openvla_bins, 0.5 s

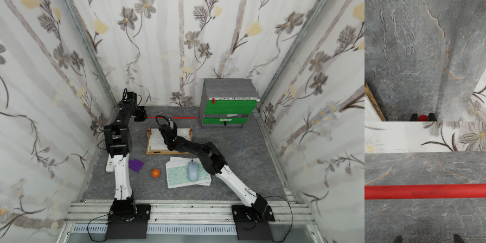R -88 20 1049, -4 -53 84, 100 1 5, 41. L -255 -30 1032, 24 24 94, -1 -97 25, 10. Camera 878, 2 -63 -78

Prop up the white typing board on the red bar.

128 128 128 127 128 128 84 128 128 128 128 128 128 0
